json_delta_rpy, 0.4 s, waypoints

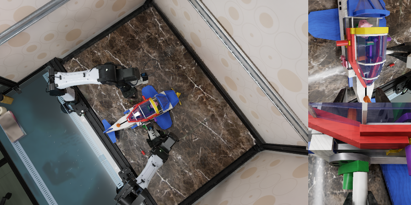R 268 -121 81, 7 69 -72, 99 -13 -2, 16. L 303 74 241, 11 -44 -89, -16 -89 42, 34. Camera 262 -157 1346, 9 12 -99, 81 -59 0

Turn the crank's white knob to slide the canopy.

{"right": {"position": {"x": 15.6, "y": 1.0, "z": -4.0}, "rotation": {"roll": 0.7, "pitch": -1.8, "yaw": 0.4}, "grip": 0.14}, "left": {"position": {"x": 0.6, "y": 0.1, "z": -1.1}, "rotation": {"roll": 0.0, "pitch": 0.2, "yaw": -0.3}}}
